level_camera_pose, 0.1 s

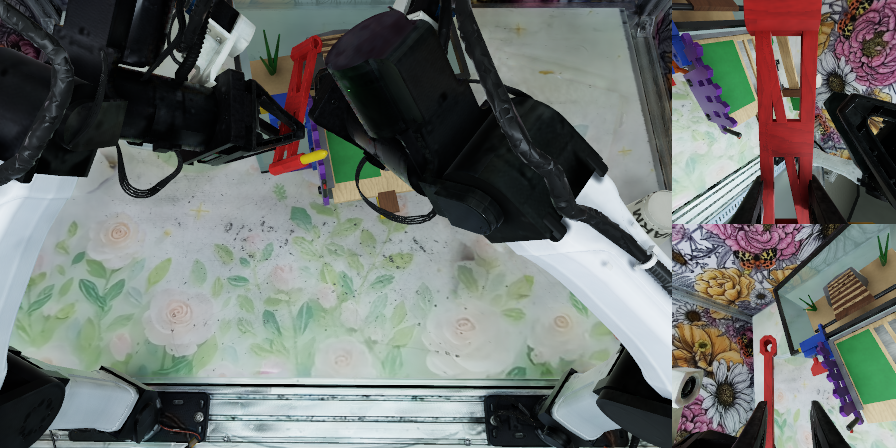R -6 454 312, -39 58 72, 75 65 -11, 31. L -61 475 271, 75 64 18, 66 -73 -16, 31. Camera 844, -1 94 34, 100 2 0
R499613328461558572575565489031 L485619318575564518566427484031

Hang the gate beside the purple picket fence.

R498611328459555573573567490031 L486619318576563516565426484000
